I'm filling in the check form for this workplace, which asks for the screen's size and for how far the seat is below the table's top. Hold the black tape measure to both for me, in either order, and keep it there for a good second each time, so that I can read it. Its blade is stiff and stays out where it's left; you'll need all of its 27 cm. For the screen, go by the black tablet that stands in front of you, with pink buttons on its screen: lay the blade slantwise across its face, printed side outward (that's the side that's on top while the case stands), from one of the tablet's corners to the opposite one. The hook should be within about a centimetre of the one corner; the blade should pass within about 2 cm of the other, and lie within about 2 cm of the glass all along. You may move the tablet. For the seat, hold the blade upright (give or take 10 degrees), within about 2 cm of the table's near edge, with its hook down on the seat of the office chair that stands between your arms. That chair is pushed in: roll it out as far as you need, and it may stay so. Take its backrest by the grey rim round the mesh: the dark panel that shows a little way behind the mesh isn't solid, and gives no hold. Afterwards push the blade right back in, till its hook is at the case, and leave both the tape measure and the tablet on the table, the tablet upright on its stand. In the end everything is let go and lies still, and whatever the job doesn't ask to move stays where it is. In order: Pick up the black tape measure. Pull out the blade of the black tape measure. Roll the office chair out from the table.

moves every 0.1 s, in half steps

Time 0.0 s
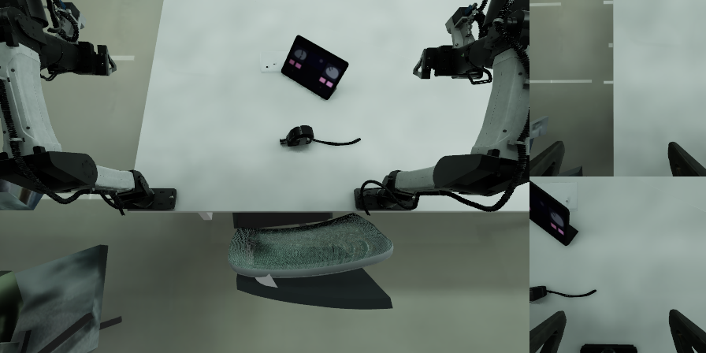C571 R607639371499588547600501501094 L387638373499587548600502498094

R477514497502484502500 L528514496505514495500
R453528494503470504500 L554530493509526489500
R453524494505468503500 L554526493511526488500
R439514498513460504500 L570514495518536485492
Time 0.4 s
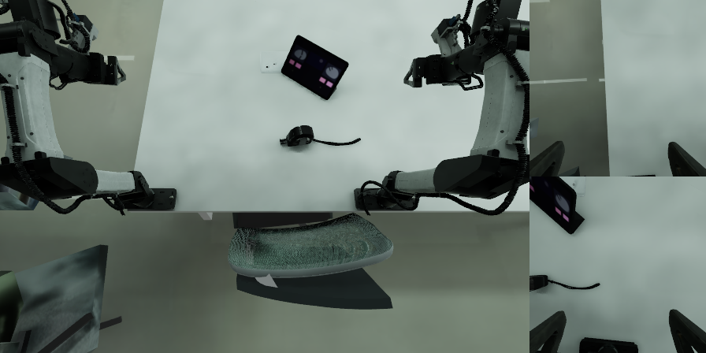C571 R603646369493590542599503510094 L391644371506588547600498492093

R436510501517456504500 L579510499526542484492
R441508500515460504500 L571510500522538487500
R438510502517458506500 L577510500522540485500
R434514503517454506500 L581512505526542482500
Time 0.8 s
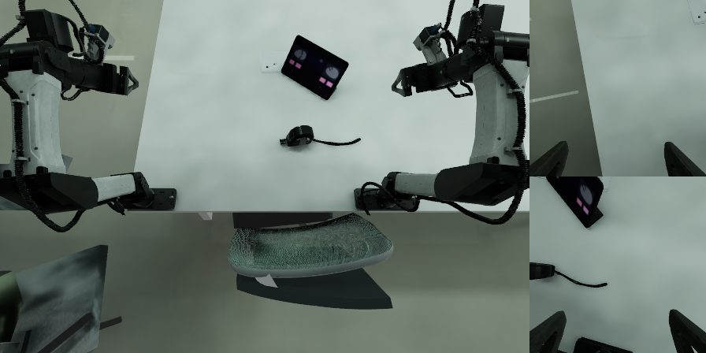C571 R595650368484589542596505527094 L400649370518584551597493476087

R441510500515460506500 L571510502522538485500
R437510500515456506500 L575510500524540483492
R434512501517454508500 L581508501526542480492
R439510500515460508500 L572506498522538483495
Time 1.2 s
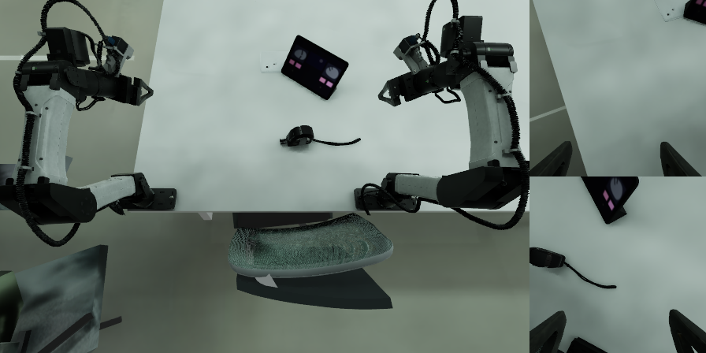C571 R587656367474588539589506546094 L410655368532580551591488460080

R435512499515456508500 L576508498524540483495
R431512499517454510500 L583508499528544480495
R439508498515460508500 L572506496524538483500
R435510497515458510500 L576504496524540481495
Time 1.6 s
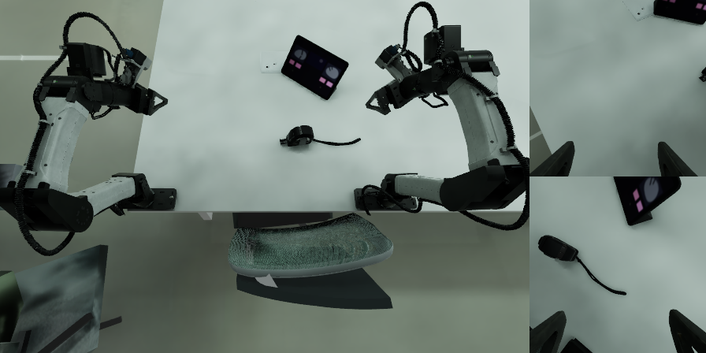C571 R579661366465587534579508561094 L419661367546575549583485446075

R431512499517454510500 L582504497527542478495
R439510498515460510500 L572502496524538481500
R435512497514456510500 L576504494524540481500
R431514497514454510500 L580502495527544478500
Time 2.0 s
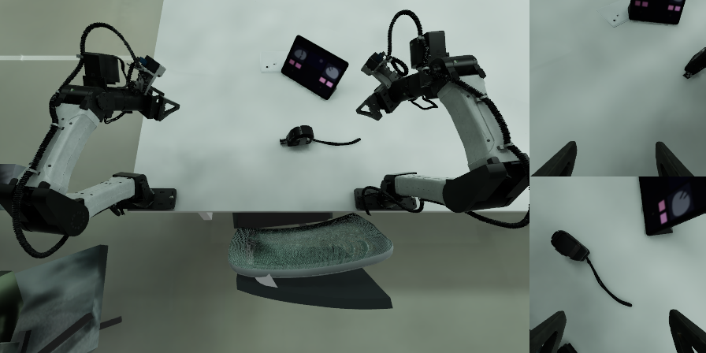C571 R571664365457585530565507575094 L428665366558568545572483432071

R439514496512460511500 L572502492524538481500
R435522497510458511500 L575504490523540479492
R431526497510454511500 L582502493527544478492
R437522498507460509500 L570502493524538481495
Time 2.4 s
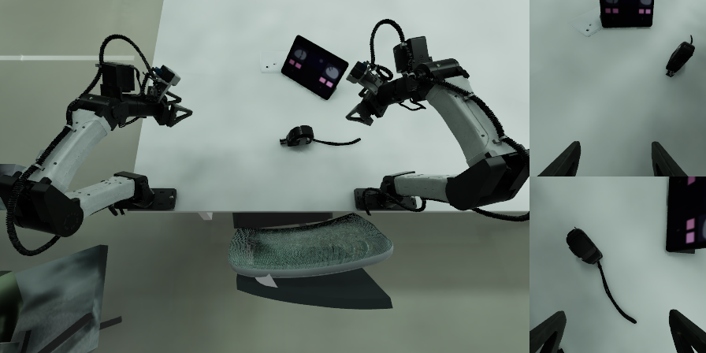C571 R562669363450583523549506587094 L438670364569561538558484420064

R435524495508456511500 L574508492523540479495
R431526495510454513500 L580508493525544476495
R439520494508460511500 L569504491521538479500
R434524491508456511500 L573506488523540479495
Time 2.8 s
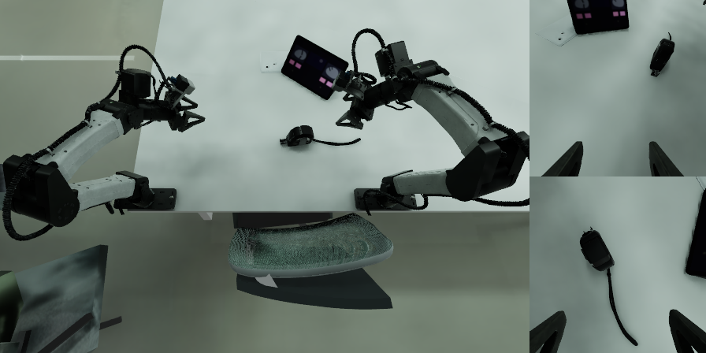C571 R555674363445582514532506594094 L447676363578555529544484412059

R430526491508454513500 L579504489527544476495
R438522490506460511500 L569502489523540479500
R438524490506460511500 L567506487521540479500
R442520490506460511500 L565498487523538477500
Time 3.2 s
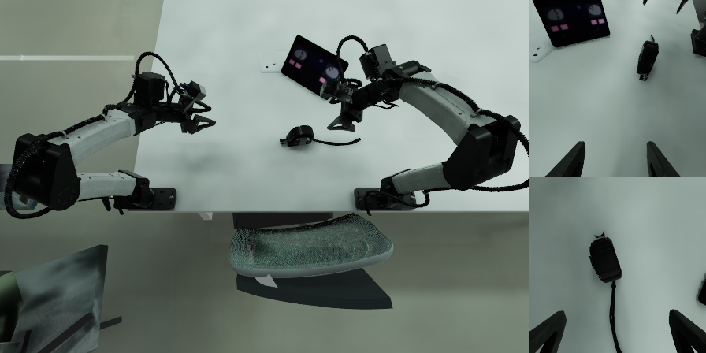C571 R547679362441581505515504599094 L457680363586548520529488405056

R440520488506460511500 L566502483523538477500
R454512490504470512500 L548498483518530481500
R459504493506474511500 L540490484518526483492
R463500495504476512500 L537488487518526483492
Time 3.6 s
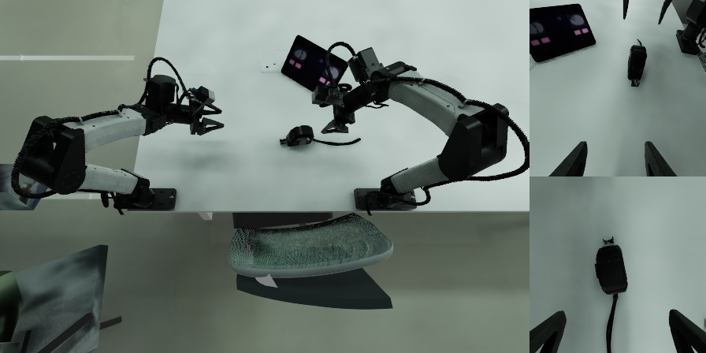C571 R542683361440580499502503600094 L463683362590542513518492402050

R461504493501474510500 L538496485514526484495
R463502493501478510500 L532498484512524486500
R463494497504480512500 L530494484510522486500
R464488499506482513500 L526492482511520488500
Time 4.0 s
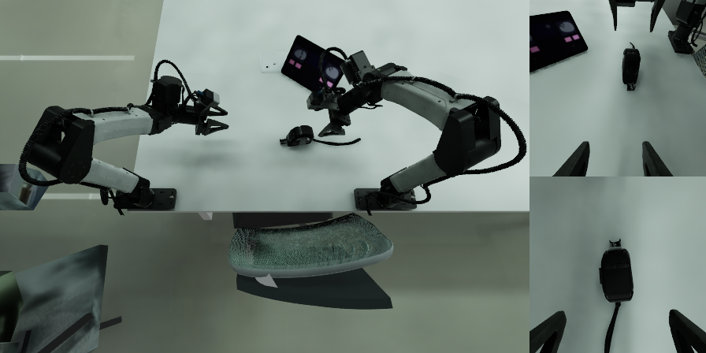C571 R539686360440580493494504600094 L467684361592539508511494401048

R466490501504482512500 L526494484511520488500
R466490501504482512500 L526496484509520489500
R468488500504484512500 L522494485509518489500
R472484500504488512500 L516490486507516491500
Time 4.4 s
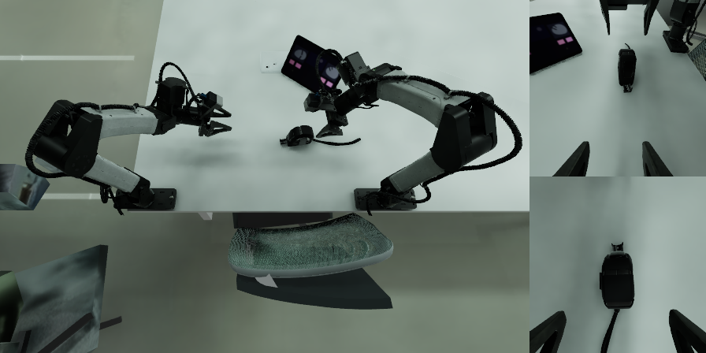C571 R537687359440580491489503599094 L469686361593537504507496400048

R476482499501490510500 L513486488507514491500
R478482501501492510500 L511486488507512493500
R480482501501492510500 L511488488505512493500
R480482499501492510500 L511488488505512493500
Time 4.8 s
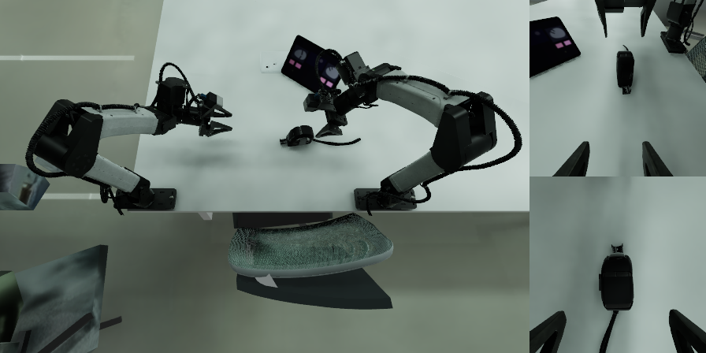C571 R537687360440579491488502599094 L470686360593536503504497400048

R480482499499492510500 L509490491503510494500
R484486500499494508500 L505490495503506495500
R490492499499496504500 L504492499
R497498496 L502494502
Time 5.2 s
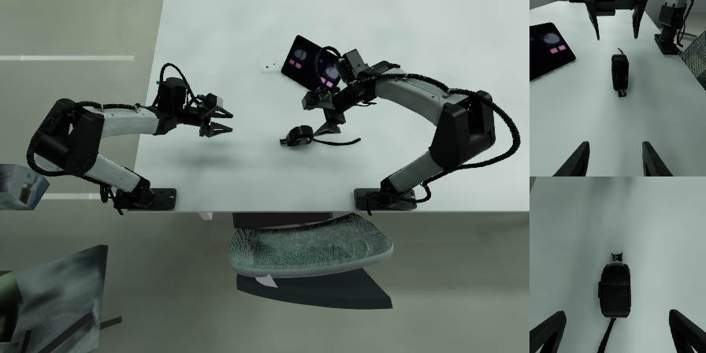C571 R534685360437577489485501599094 L470685359594534500501498400048

L502496502
L503496504
L501496504
L501498504
L501498504
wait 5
R495530495500502500500
R489558491500504500500
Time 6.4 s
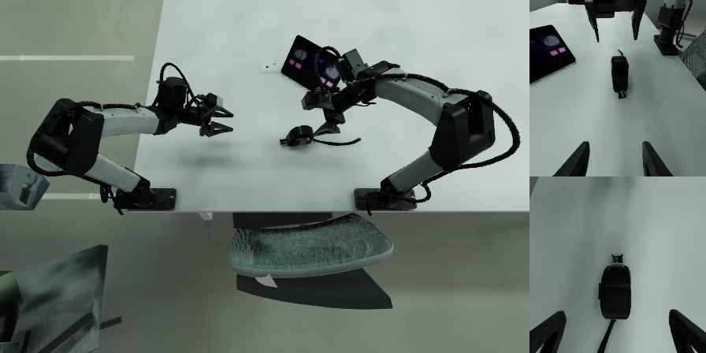C571 R534686359436576489484501599094 L471684359594533500500499400048

R488572487
R485578492500508498500
R480566503502510500500
R479558509506510501500
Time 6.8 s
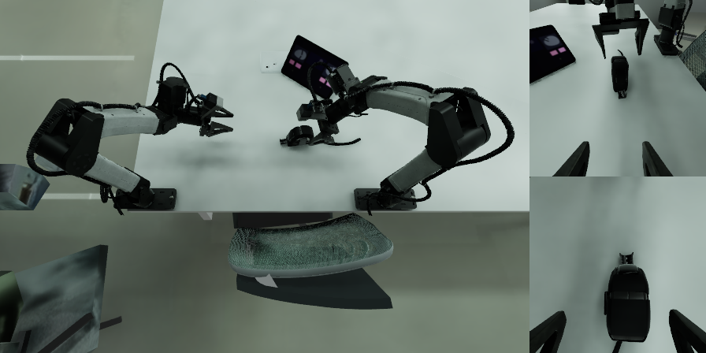C571 R531696356437576486483504599094 L471684359594533500500499400048

R483554510506508499500
R489546512506508499500
R491538511506508497500
R495534509506508497500
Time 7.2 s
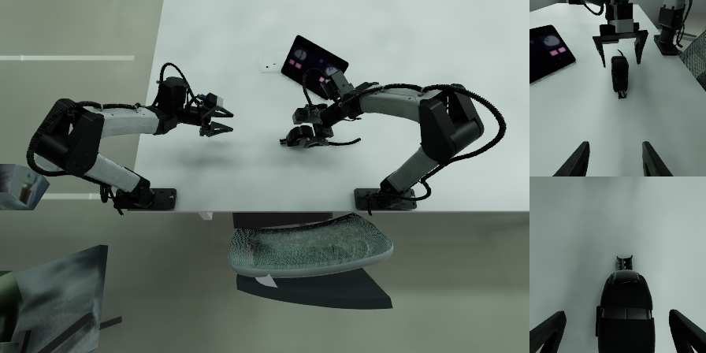C571 R528700356436576487484503599094 L471684359594533500500499400048

R495534507504508497500
R499536504503508495500
R499536504503508495500
R499534504503508495500
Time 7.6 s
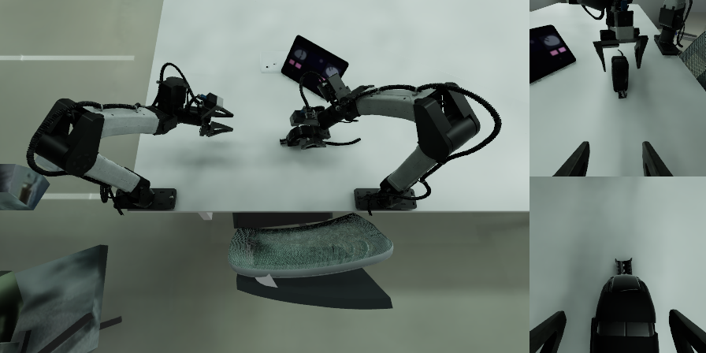C571 R527703356436576488484502599094 L471684359594533500500499400048

R501528506503508495488
R505524505501508496488
R507520505501508496494
R508520503501506496500
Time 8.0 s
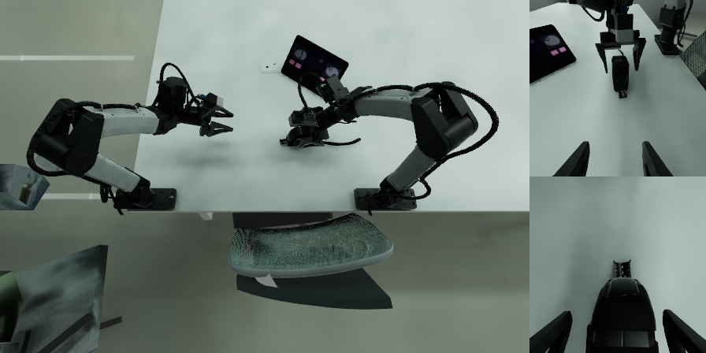C571 R526704357435576488485502599083 L471684359594533500501499400048

R508520503501506496500
R508520503501506496500
R508516503501506496485
R505510503502504498485
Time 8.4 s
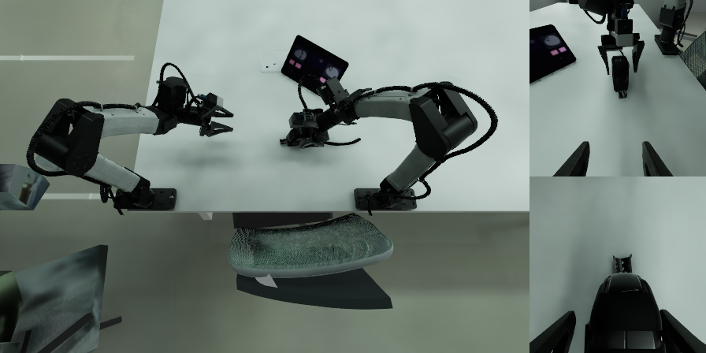C571 R527706356436577490486502599072 L471684359594533500501499400048

R503504504502502500492
hold
hold
hold
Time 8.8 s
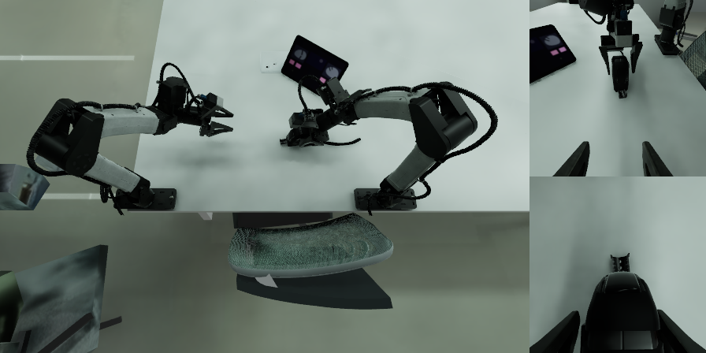C571 R527706357436577491487501599068 L471684359594533500501499400048

R502500500500500500460
R502500500500500500460
R502500498500500498460
R503500494496500499460
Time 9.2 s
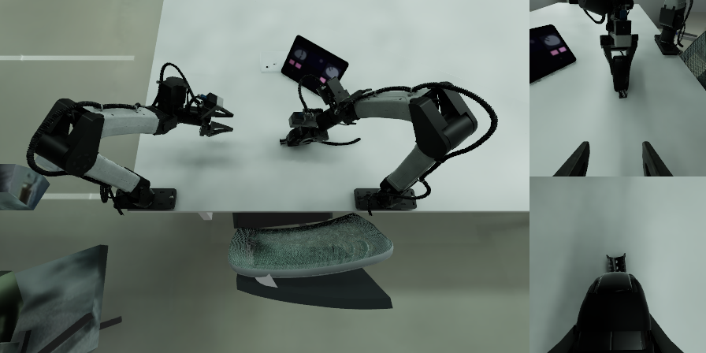C571 R527706358436577492487500599044 L471684359594533500501499400048

R503500494496500499460
R503500494496500499460
R503500494
R501500494
R501500496
R501500496
R501500496
R501500496
R501500496
R501500496
R501500496
R501500496
R501500496
R501500496
R501500496
R501500496
R501500496
R501500496
hold
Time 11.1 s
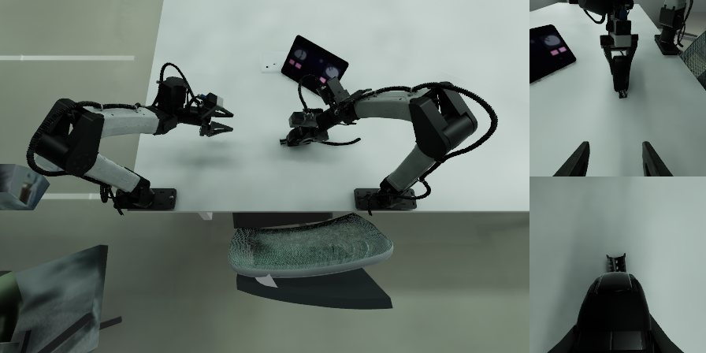C571 R527706358436577492488500599044 L471684359594533500501499400048

hold
hold
R500478498 L526512498
R498458498 L554524497
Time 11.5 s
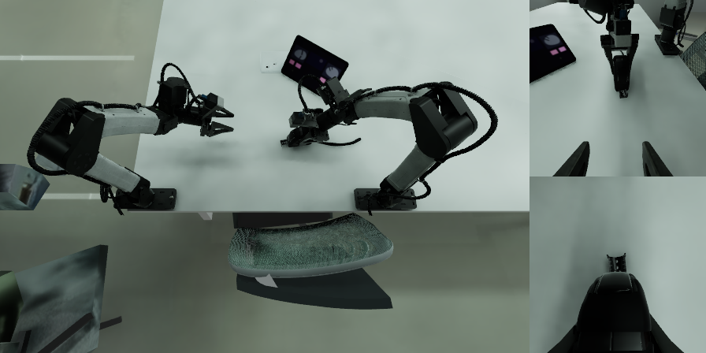C571 R528706357438578490488503599044 L472686359594534499500498400048

R496446501502500502490 L564528495
R487428508509504505490 L573524502
R476412517515508510490 L570514513507494495500
R464404531522508513490 L571510517509494495500
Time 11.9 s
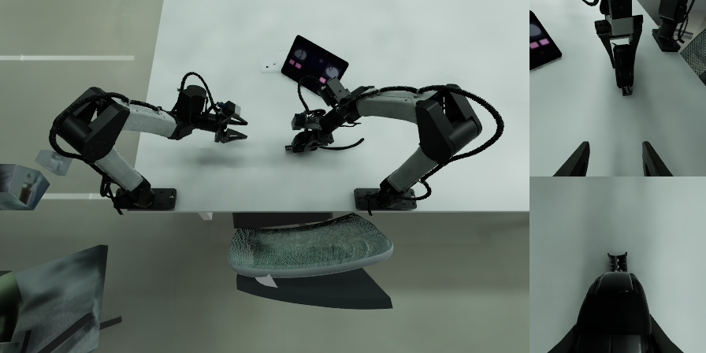C571 R531704351444581483491514599043 L483693356593536496498495400048

R458410544527506519490 L549502516507494495500
R454416551529508520490 L540498515507494495500
R456424550529510520490 L536498513507494495500
R454424549529510518490 L538504509505496495500
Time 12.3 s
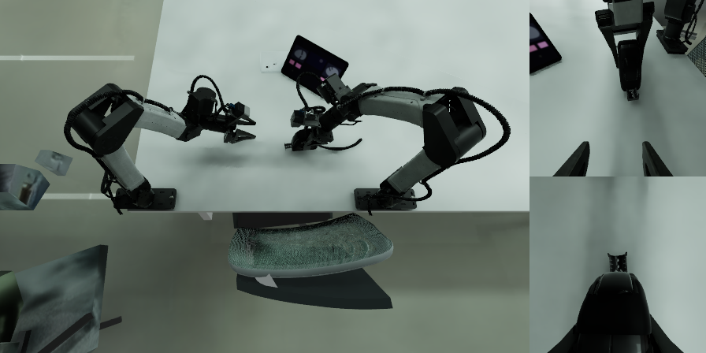C571 R530700351444581484495516599043 L489694357593535498499497400048

R452422551531508520490 L533506506505498495500
R451420553533508522490 L527504506505498495500
R453422553533508524490 L525500507505498495500
R455424553533506524490 L525498507505498495500
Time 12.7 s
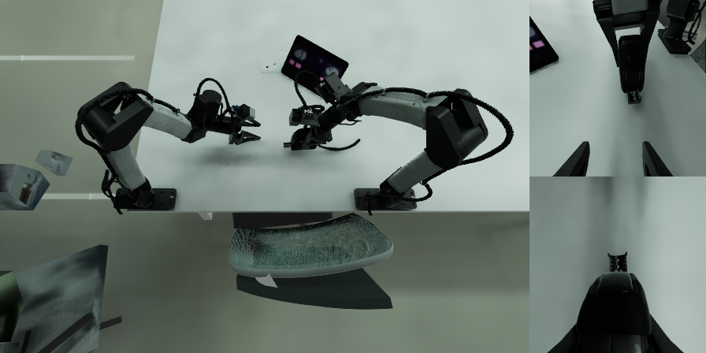C571 R529698350445582486499516599043 L493696357594535498499497400048

R453422553533506524490 L525500505506498497500
R453422553533506524490 L523502505
R453424553533504524490 L517500504
R455424553533502524490 L511498505
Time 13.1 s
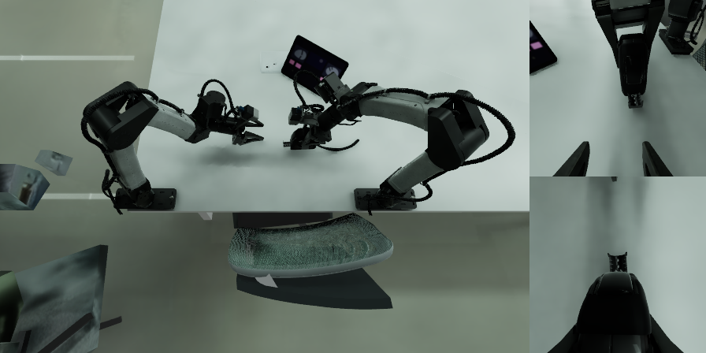C571 R528697350445583487501516599043 L495697357594535499500497400048

R455428555536502525490 L509496505
R457430552536500525490 L507496505
R457430552536500525490 L508496503
R457430552536500525490 L506498503
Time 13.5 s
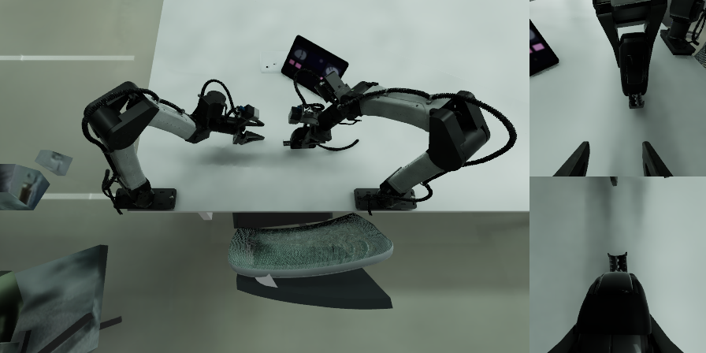C571 R528696351445582489502514599043 L496696358594535500500498400048

R456436550533500524490 L504498501
R462450546527500523490
R469470539521500517490
R476484532516500512490
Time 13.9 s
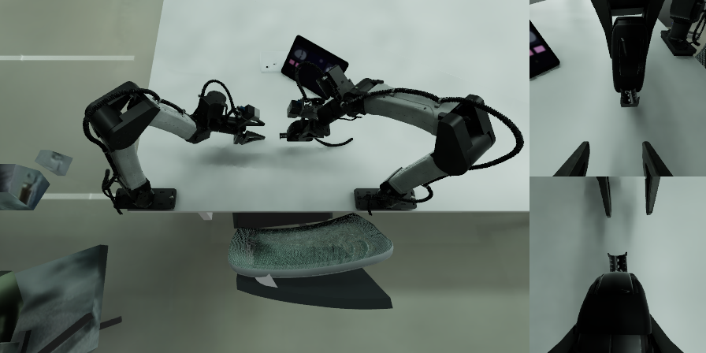C571 R525690354440580495501507600043 L496696358594534500500499400048

R481488525514500510490
R485490522511500509490
R488492518509500507490
R491496511
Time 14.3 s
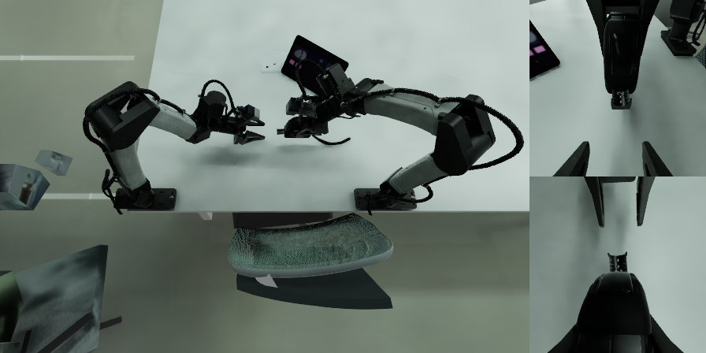C571 R523689357437577499501502600043 L496696358594534500500499400048

R497500506
hold
hold
R502504500
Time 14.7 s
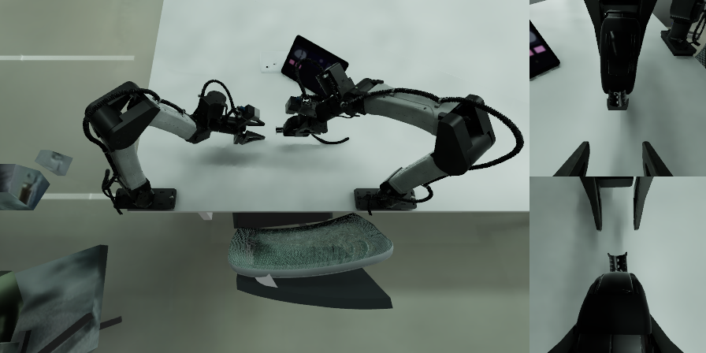C571 R523688357436577500501501600043 L496696358594534500500499400048

R502504498
R502504498
R502504498
R502504500
R502504498
R502504498
R502504498
R502504498
R502504498 L518498502
R502504498 L534498501
R502504498 L543498502
R502504498 L534504501
